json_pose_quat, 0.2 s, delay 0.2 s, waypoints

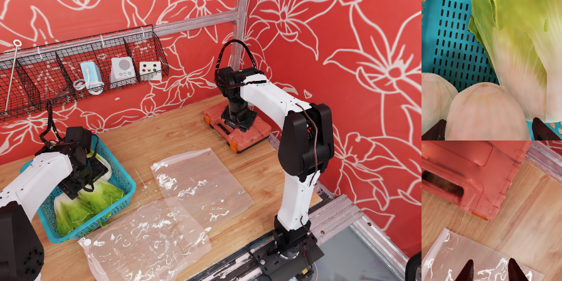R 365 -359 171, 15 -26 -95, -86 -52 0, 35. L 456 173 83, 36 15 -92, 43 -90 1, 84. Camera -88 2 742, 59 -32 -75, -47 -88 1
{"right": {"position": [0.365, -0.359, 0.171], "rotation": [0.076, 0.861, -0.486, 0.131], "gripper": 0.035}, "left": {"position": [0.456, 0.173, 0.083], "rotation": [0.037, -0.956, -0.216, -0.195], "gripper": 0.084}}

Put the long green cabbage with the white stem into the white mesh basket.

{"right": {"position": [0.364, -0.359, 0.171], "rotation": [0.076, 0.861, -0.488, 0.126], "gripper": 0.036}, "left": {"position": [0.458, 0.175, 0.050], "rotation": [0.048, -0.959, -0.214, -0.178], "gripper": 0.085}}
